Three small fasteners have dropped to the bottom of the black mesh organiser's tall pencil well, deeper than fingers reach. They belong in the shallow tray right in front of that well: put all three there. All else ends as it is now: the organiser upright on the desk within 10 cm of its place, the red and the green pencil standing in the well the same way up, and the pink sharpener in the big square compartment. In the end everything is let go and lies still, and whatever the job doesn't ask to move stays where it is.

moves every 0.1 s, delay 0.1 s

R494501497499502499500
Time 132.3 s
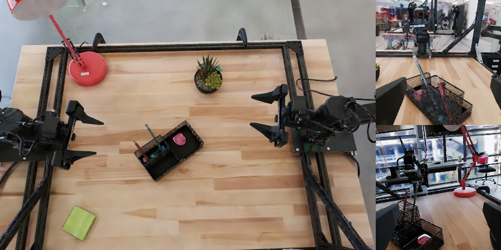C572 R541664312401495516515511598080 L436672292599503490490497401080

R487503494499504497500
R476504490498507495500
R478505491498507495500
R469506486497509494500
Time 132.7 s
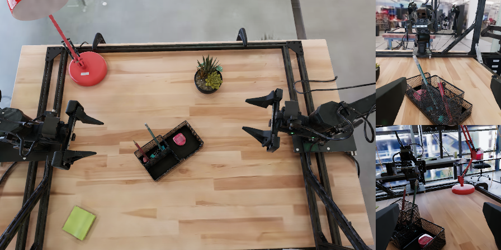C572 R535665309402499521521511597080 L436672292599503490490497401080

R454512479496513489500
R442511472495516488500
R440513472495518487500
R440513472495517487500
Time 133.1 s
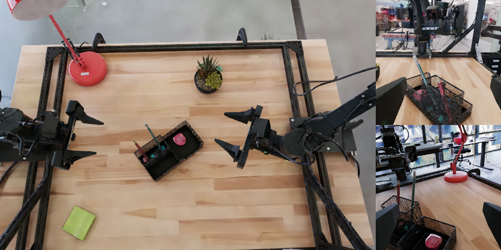C572 R517669300409515538540510591080 L436672292599503490490497401080

R440513472495517487500
R441514472495517486500
R447512474495516488500
R451510477496514489500
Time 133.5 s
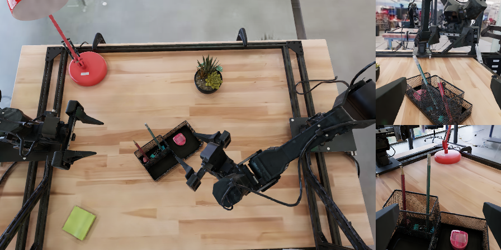C572 R493675288425534557562506578080 L436672292599503490490497401080

R466509484498510492500
R479505490499506495500
R491504495499503498500
R497501498
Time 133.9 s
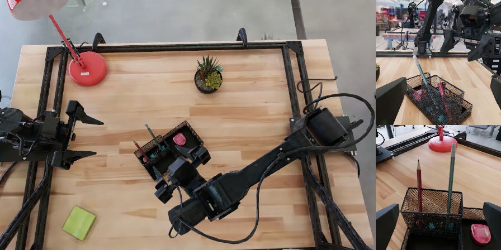C572 R481678282437543565572501569080 L436672292599503490490497401080

hold
R500502500
R500502499
R501502499
hold
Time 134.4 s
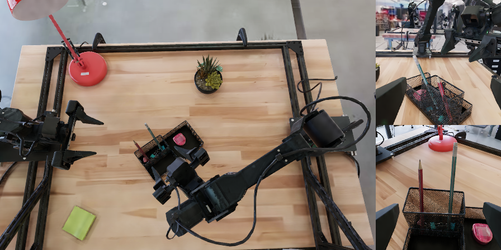C572 R481679282438543565573501569080 L436672292599503490490497401080

hold
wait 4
R497499507500499500491
R495497513500498501491
R492496523499498503479
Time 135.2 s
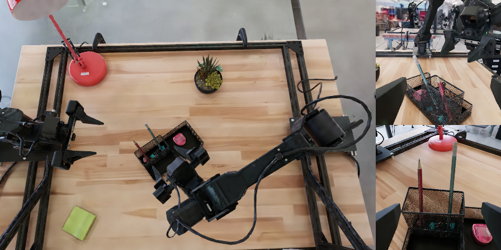C572 R480679283437543565572501569074 L436672292599503490490497401080

R490494528498497504484
R488494531498497504475
R488494531499497503483
R483497532499497502476
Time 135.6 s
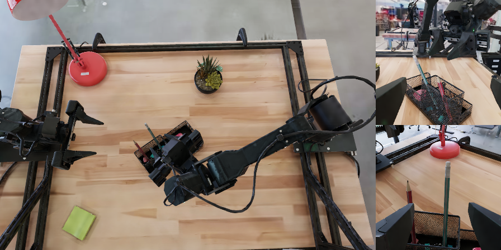C572 R476677294433542561569506572046 L436672292599503490490497401080

R478498533499498502484
R480499525499499502487
R485501516500499501495
R492500507
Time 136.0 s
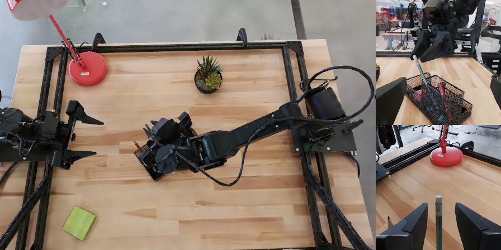C572 R468677305430541559567509573024 L436672292599503490490497401080

R497500502
hold
hold
hold
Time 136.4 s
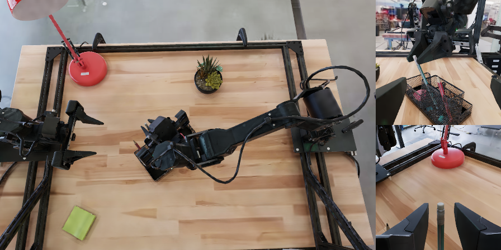C572 R466677306430541558567509574023 L436672292599503490490497401080

hold
R500500499500500500476
R500500500500500500476
R500501500500500500488
hold
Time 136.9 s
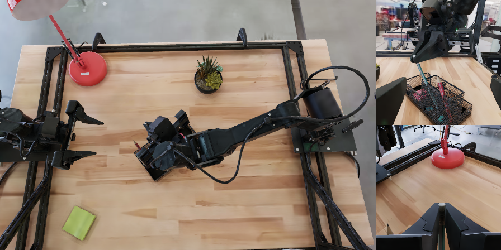C572 R466677306430541558567509574004 L436672292599503490490497401080

R496499497
R492498494
R482497488
R475497483
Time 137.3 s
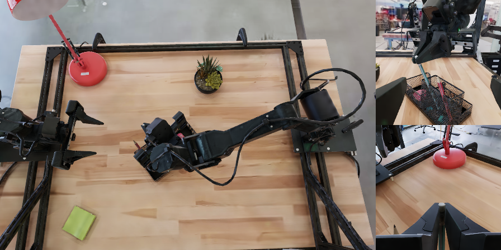C572 R464676304430541558567509574004 L436672292599503490490497401080

R479498486
R486500491
R493500496500500500518
R498499498500501500518
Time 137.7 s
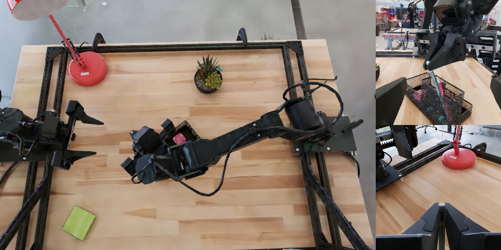C572 R457676299430541558567509574005 L436672292599503490490497401080

R500500499500500500514
hold
R500506498
R501510496
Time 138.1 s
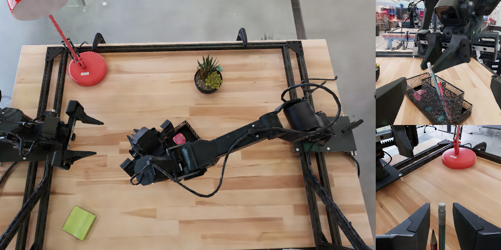C572 R457677298430541559567508574020 L436672292599503490490497401080

R503523491
R504532488
R504527490
R503519492
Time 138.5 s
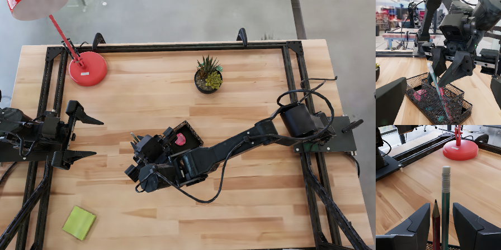C572 R458686295430541558567508574020 L436672292599503490490497401080

R501508497499500500479
R500503498499500500479
R500500500500500500489
R500500500500500501490
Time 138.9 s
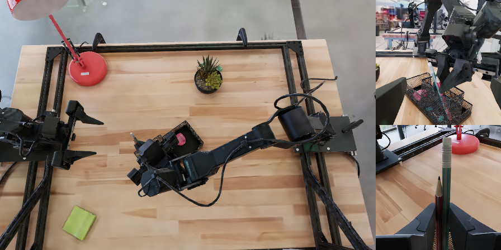C572 R459689294430541558567508574011 L436672292599503490490497401080

R500500499500500501490
hold
hold
hold
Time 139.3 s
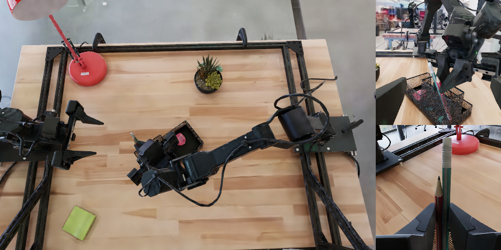C572 R459689294430541558567509574011 L436672292599503490490497401080

hold
R502493500502500501490
R503488500503500501490
R508471500506501503490
R511457500508501506490
R514448500510500507490
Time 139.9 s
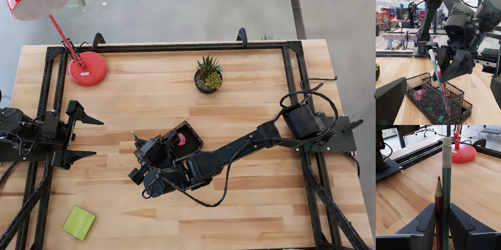C572 R461681294429535561567507574011 L436672292599503490490497401080

R515445500511500508490
R515452500510500507490 L506502501499499505500
R515461499508500505490 L512504502497497509500
R521481496505496503490 L524507505494494518500
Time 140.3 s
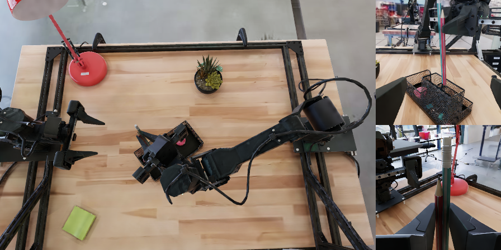C572 R466661294426519564566503575011 L438672292599507491491495401080

R528496492502492502490 L534512507492492526500
R541511487501487501490 L540514508490491531500
R550518482500484500490 L541515508490490532500
R556521481500483500490 L540515508490490532500
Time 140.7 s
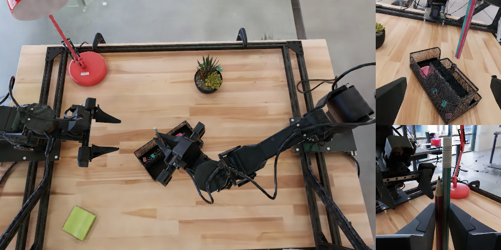C572 R480660290418515555556503583011 L451677296591541499507482402080

R558522481500482500490 L539515508490490532500
R559522481500481500490 L539514508490490532500
R558521480500481500490 L539515507490490533500
R552519482500483501490 L539514507490490532500
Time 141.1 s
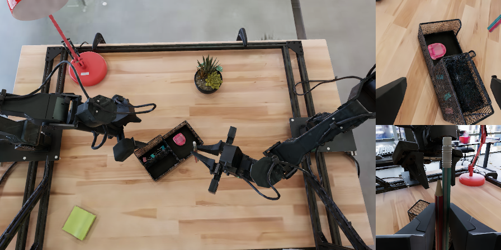C572 R503668284406515532533504594011 L467682299564577501531476408080

R547518484500485500490 L539514507490490532500
R532511490500490500490 L537514506490491531500
R521508493500494500490 L536513506490491531500
R509503498 L527508504493494523500
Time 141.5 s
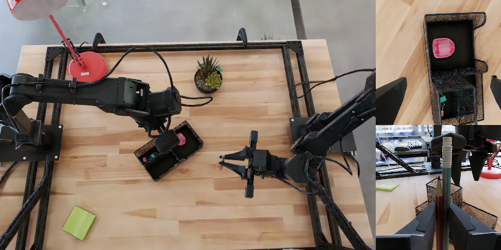C572 R520673279402515515515503599011 L483688303525597494553481417080

R503501499 L517506504495495516500
L508503501498498507500
L502501501
hold
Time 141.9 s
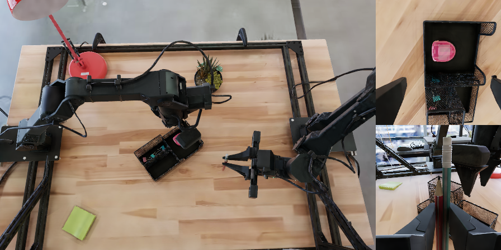C572 R521674278402514513514503599011 L489690304507599488560486422080

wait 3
L500505501500500501500
L501510500501500503500
L501525502502501507500
L502535504503502509500
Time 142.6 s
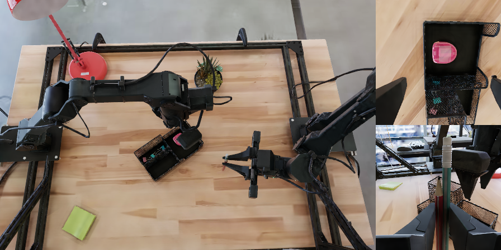C572 R521674278402514513514504599011 L489693304504599489561488421080

L502540503502502509500
L502540501501501507500
L501534500500500505500
L501529500500500504500
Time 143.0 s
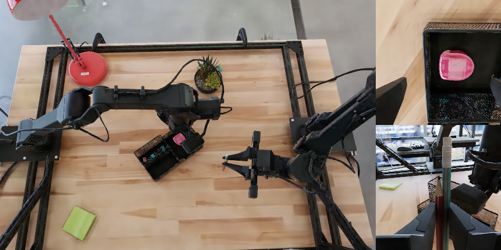C572 R521674278402514513514504599011 L490708305493599491560497420080

L500521501
L501515500
L500508499
L499503499
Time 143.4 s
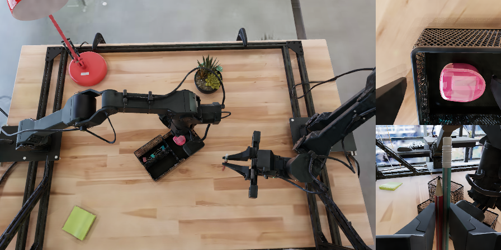C572 R521674278402514513514504599011 L490716305490599490560498420080

hold
hold
hold
hold
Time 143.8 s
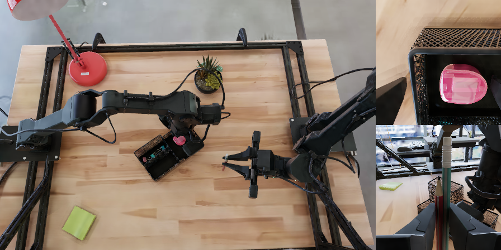C572 R521674278402514513514504599011 L489717305490599490560498420080

L500500501500500500480
L501499501500500500480
L500499501500500500460
L500500500500500500460
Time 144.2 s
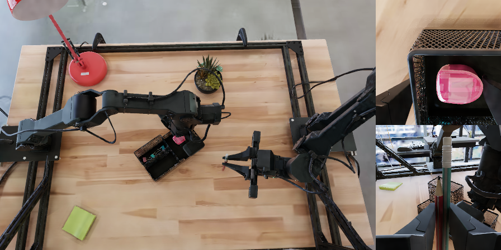C572 R521674278402514513514504599011 L490716305491599490560498420056

L499501501500500500460
L500500500500500500460
L500501500500500500460
L500500500500500500460
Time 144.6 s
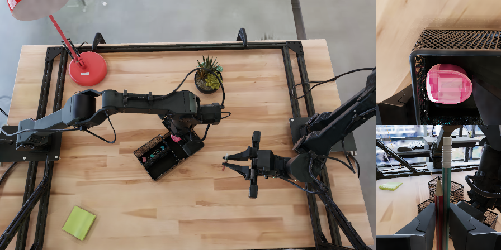C572 R521674278402514513514504599011 L490716305490599490560498420042

L500495500
L500491500501500499490
L501479499503500496490
L500469498503500494490
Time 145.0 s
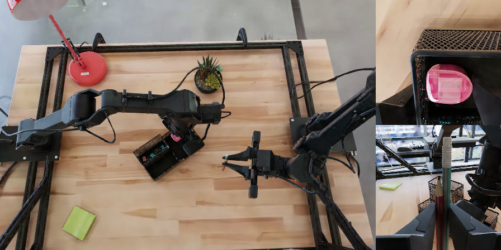C572 R521674278402514513514504599011 L490715305491599492560499420042

L500458497504501492490
L499452496505501491490
L495450490508504488490
L492451483509507484490
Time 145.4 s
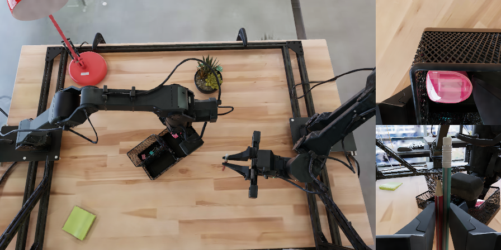C572 R521674278402514513514504599011 L489698304502600499558498419042

L487459473510510481490
L484465468510512479490
L481474462509515480490
L479479458507516482490
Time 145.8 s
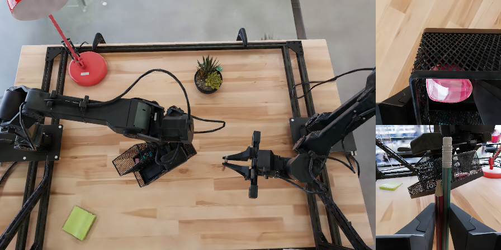C572 R521674278402514513514504599011 L484683293527596511544498410042

L478484456505516483490
L477486456504517482490
L477488455503517481490
L477489454502517479490
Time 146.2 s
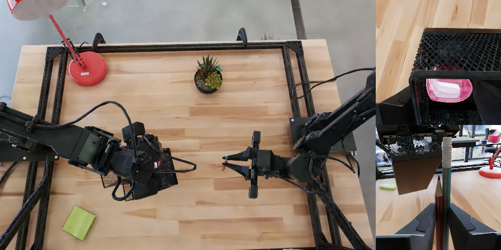C572 R521674278402514513514504599011 L475677275552585509521498402042

L477491454501517477490
L477492454500517476490
L479492457499516475490
L480492460498515473490
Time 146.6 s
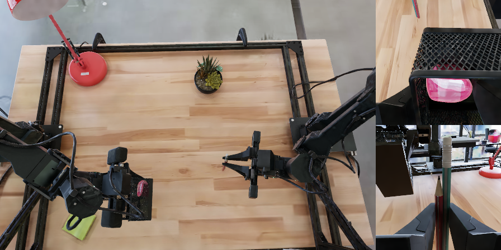C572 R521674278402514513514504599011 L467675256576565495496498400042

L483493467496512471490
L486491473494510470490
L490493481493507473490
L493494487493505475490
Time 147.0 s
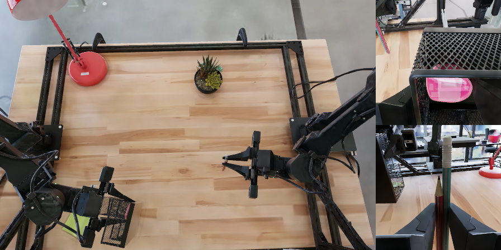C572 R521674278402514513514504599011 L461673243593531479478500402042

L496496492493503476490
L497496495493501477490
L498496497495501482490
L499498499496500488490
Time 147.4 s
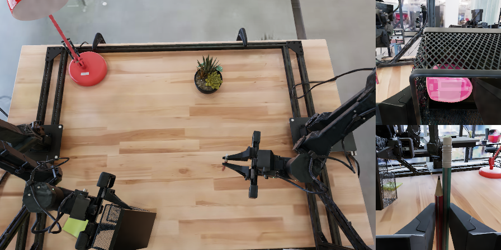C572 R521674278402514513514504599011 L460672240596498474474501403042

L499498499498500494490
hold
hold
hold
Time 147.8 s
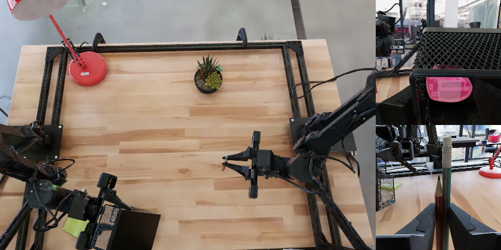C572 R521674278402514513514504599011 L460672240596490474474501404042

hold
hold
hold
hold
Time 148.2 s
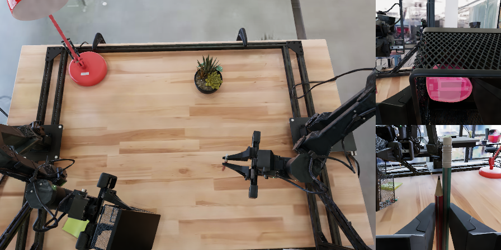C572 R521674278402514513514504599011 L460672240596490474474501404042

L500496500500500503490
L501492500501500506490
L503489504503499513490
L503487506505498518490
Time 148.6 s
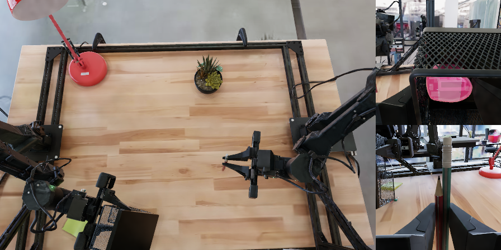C572 R521674278402514513514504599011 L460669240596496474474500404042

L505493511505496520490
L507499515504495520490
L509504518503494519490
L510507519504493520490
